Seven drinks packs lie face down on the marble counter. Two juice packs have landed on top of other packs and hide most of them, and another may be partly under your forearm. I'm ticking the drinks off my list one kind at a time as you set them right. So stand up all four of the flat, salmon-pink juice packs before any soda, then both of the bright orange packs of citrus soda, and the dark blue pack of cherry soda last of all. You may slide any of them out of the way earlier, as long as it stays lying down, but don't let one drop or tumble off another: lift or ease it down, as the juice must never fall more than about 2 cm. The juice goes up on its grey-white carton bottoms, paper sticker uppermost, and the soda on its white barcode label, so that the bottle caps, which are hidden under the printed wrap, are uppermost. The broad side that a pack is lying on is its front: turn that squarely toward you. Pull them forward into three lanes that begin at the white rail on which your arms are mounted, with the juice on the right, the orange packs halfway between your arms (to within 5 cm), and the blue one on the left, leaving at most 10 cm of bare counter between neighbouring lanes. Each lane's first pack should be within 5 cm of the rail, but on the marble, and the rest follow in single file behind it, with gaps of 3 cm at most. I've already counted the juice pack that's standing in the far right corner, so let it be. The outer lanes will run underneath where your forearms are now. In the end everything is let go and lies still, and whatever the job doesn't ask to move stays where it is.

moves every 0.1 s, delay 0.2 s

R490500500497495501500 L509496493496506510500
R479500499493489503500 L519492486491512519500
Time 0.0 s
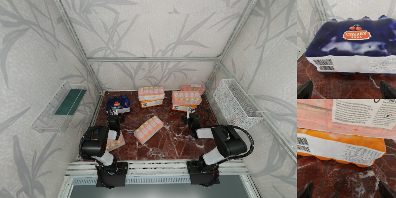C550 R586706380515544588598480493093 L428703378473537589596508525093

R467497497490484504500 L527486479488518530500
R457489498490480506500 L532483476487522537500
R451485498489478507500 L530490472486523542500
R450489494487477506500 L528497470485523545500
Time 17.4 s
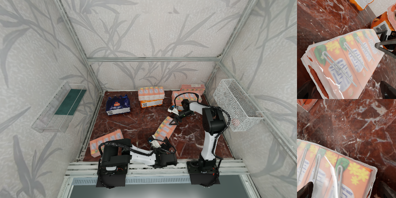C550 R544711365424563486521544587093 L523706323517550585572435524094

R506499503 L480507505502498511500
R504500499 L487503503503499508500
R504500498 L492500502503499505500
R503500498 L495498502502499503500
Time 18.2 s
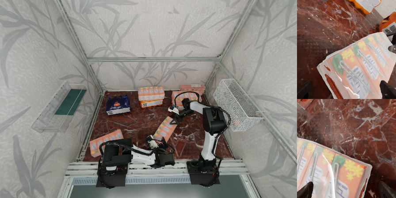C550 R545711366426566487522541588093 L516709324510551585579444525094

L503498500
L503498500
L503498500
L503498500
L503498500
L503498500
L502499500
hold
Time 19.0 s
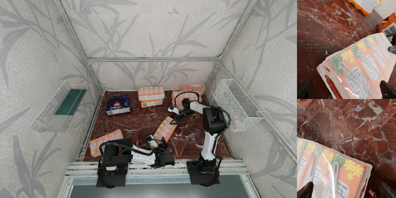C550 R545711366426566487522542588093 L516709324509551586579444524094

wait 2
R496502493497499502500 L504504506500501499500
R494505487496497504500 L508507511
R493506485495497504500 L508509511
R492506482493497505500 L509508508500502500500
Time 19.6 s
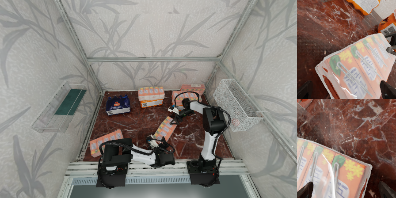C550 R545711366426566487522542588093 L517708325510550586578442525094

R492505480491497505500 L510503505500503498500
R491505478490496505500 L510501504500502497500
R491504479491496504500 L509501504500502497500
R490503480491496504500 L508500503500502498500
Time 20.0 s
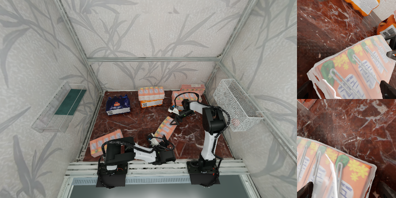C550 R545711364424564484519545587093 L519709329510549587577441524094

R491502481491497504500 L510499503500501496500
R490501480490497505500 L511497504501500494500
R490500479490497505500 L511496504501500493500
R490500479490497505500 L511496504501500493500
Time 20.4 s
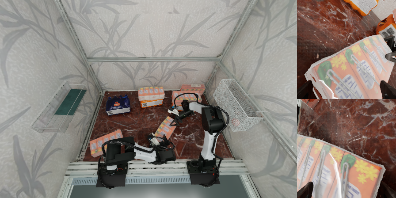C550 R544712362424562481518548586093 L519709329510549587578442524094

R490500479490497505500 L511496504501500493500
R490501479490497505500 L511496504501500493500
R490501479490497504500 L511496504501500493500
R490500479490497504500 L511496504501500493500
R490500479490497504500 L511496504501500493500
R490501479490497504500 L511496504501500493500
R490501479490497504500 L511496504501500493500
R490500479490497504500 L511496504501500493500
R490500479490497504500 L511496504501500493500
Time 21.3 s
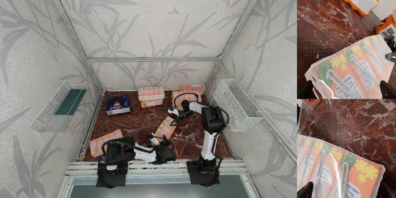C550 R544712362424562481517548586093 L519709329510549587578442524094

R490500479490497504500 L511496504501500493500
R490500480490497504500 L511496504501500493500
R488496475486495507500 L517492506502501490500
R485492471482494511500 L523488507503501487500
R487489471482497512500 L522486507503505486500
R488487471482501514500 L522483508503509484500
R488485466481504515500 L524477509504511481500
R487484462480506517500 L528472509504513479500
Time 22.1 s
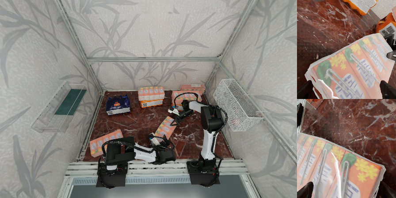C550 R544712362423560478513549586093 L520710329512548587580443521094

R484480461483505520500 L530467510507508481500
R481476460485502521500 L533462511510504481500
R484468460489500521500 L534456506512500486500
R488459459492499521500 L534450502515498490500
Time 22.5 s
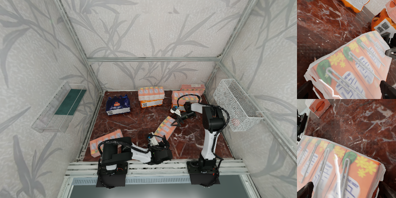C550 R546711362415551484513549586093 L519710329519546587582443512094

R494452455496499521500 L535443497518496494500
R498446455499499522500 L536438493520495497500
R502445453497499520500 L536436490519495495500
R503447452494498518500 L535437489518494494500
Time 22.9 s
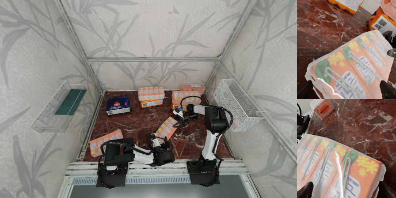C550 R549710359412545488510543590093 L522708327517542589588453506094

R504452448490497515500 L532443489516494491500
R505457446487497511500 L530448489515494490500
R506462442484496508500 L528454489513494488500
R508466440481495505500 L527459489511495487500
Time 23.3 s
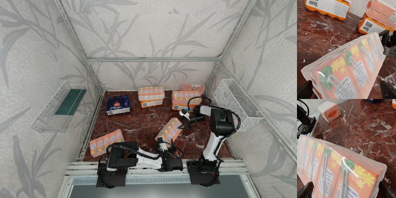C550 R557702354408540492507534594093 L530699321515535592592460501094

R509470438478493503500 L527465488509496485500
R509473437477492501500 L525470488507498484500
R503476443477491501500 L519474494507498485500
R502479444477491499500 L518480495505498486500
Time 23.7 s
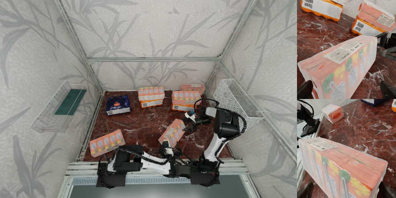C550 R564698348407537494508534594093 L537695314515533593591458500094

R501481446476491499500 L518483495504498487500
R503482446476491498500 L520486494503499487500
R500483449477491499500 L517486497502499487500
R498484451477491500500 L515488499502499488500
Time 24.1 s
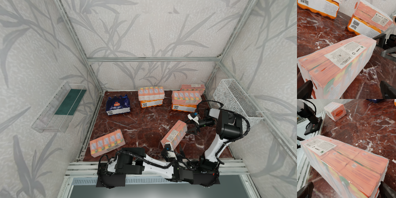C550 R568698343408539493509536593093 L541694310518532593589455498094

R497485453478491500500 L514489500501499488500
R497485453478491500500 L515490499501499489500
R498486453478491499500 L515491499501499489500
R498486454478491499500 L515492498500499489500
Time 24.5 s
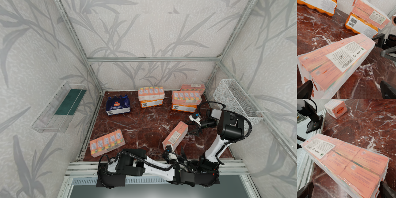C550 R571698341409541492509538592093 L543695308520533592588453498094

R498486454478491500500 L514492499500499489500
R495485457479491501500 L512491501501498490500
R493484459480492502500 L510490503502498491500
R493484460480492502500 L510490504502498491500
